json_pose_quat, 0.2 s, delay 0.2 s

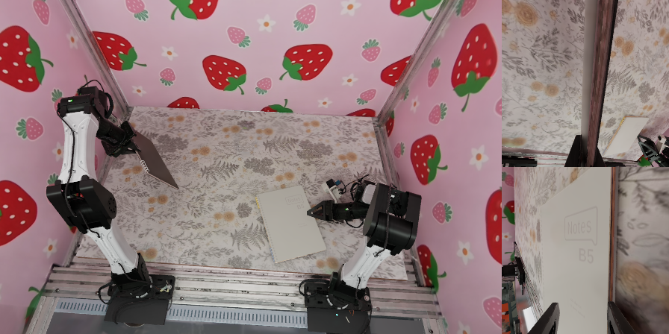R 263 -248 34, 11 81 -58, 18 -59 -79, 45. L 369 348 234, 20 -30 -93, 55 -75 36, 6. Camera -145 -46 972, 53 3 -85, 5 -100 0
{"right": {"position": [0.263, -0.248, 0.034], "rotation": [0.448, -0.887, -0.056, -0.093], "gripper": 0.045}, "left": {"position": [0.369, 0.348, 0.234], "rotation": [0.175, 0.935, 0.303, 0.052], "gripper": 0.006}}

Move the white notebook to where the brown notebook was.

{"right": {"position": [0.255, -0.225, 0.068], "rotation": [0.465, -0.879, -0.050, -0.092]}, "left": {"position": [0.369, 0.348, 0.233], "rotation": [0.175, 0.935, 0.304, 0.050], "gripper": 0.000}}
